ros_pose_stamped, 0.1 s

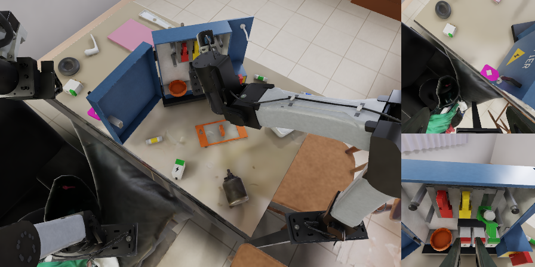R 404 5 208, 92 14 -36, 18 -98 7, 19. L 266 359 304, 46 2 -89, 2 -100 -1, 92. Camera -60 53 693, 46 -5 -88, -6 -100 2
right_pose: {position: {x: 0.4037, y: 0.0055, z: 0.2083}, orientation: {x: -0.818, y: -0.094, z: -0.567, w: 0.023}}
right_gripper: {position: 0.0191}
left_pose: {position: {x: 0.2655, y: 0.3585, z: 0.3039}, orientation: {x: -0.971, y: -0.009, z: -0.239, w: 0.008}}
left_gripper: {position: 0.0922}

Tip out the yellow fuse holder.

right_pose: {position: {x: 0.4290, y: 0.0129, z: 0.2254}, orientation: {x: -0.840, y: -0.077, z: -0.536, w: 0.050}}
left_pose: {position: {x: 0.2655, y: 0.3585, z: 0.3039}, orientation: {x: -0.971, y: -0.009, z: -0.240, w: 0.008}}
